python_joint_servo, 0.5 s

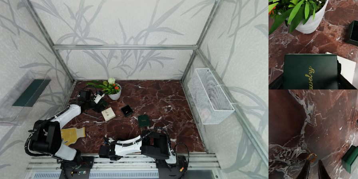R joints 85 114 69 -50 36 15, 124 10 22, 58 -13 -81, 76 -26 59, 17. L joints -8 89 56 -19 15 25, 385 202 110, 53 -35 -77, -61 -79 -5, 85. Camera -115 -59 905, 63 -1 -77, -1 -100 0
right.servo_j([1.490, 1.989, 1.209, -0.871, 0.636, 0.259])
right.gripper.move(0.017)
left.servo_j([-0.133, 1.555, 0.970, -0.338, 0.269, 0.436])
left.gripper.move(0.085)

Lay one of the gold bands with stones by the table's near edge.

right.servo_j([1.547, 1.945, 1.317, -1.064, 0.628, 0.333])
left.gripper.move(0.082)
